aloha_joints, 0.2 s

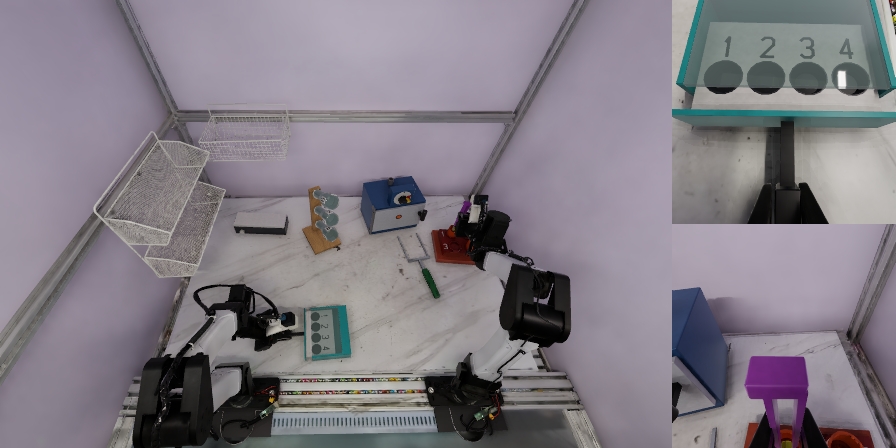R joints -16 100 55 25 -14 -4, 499 -394 163, 94 -1 -33, -2 -100 -1, 16. L joints 3 66 22 -44 44 87, 145 192 29, 5 -69 -72, -100 -8 0, 14. Camera -120 54 882, 63 -1 -78, -1 -100 1
[0.045, 1.155, 0.390, -0.773, 0.761, 1.523, 0.15, -0.277, 1.737, 0.965, 0.432, -0.248, -0.064, 0.17]

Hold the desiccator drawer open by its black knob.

[0.174, 1.220, 0.431, -0.883, 0.749, 1.705, 0.09, -0.241, 1.641, 1.003, 0.336, -0.238, -0.070, 0.14]
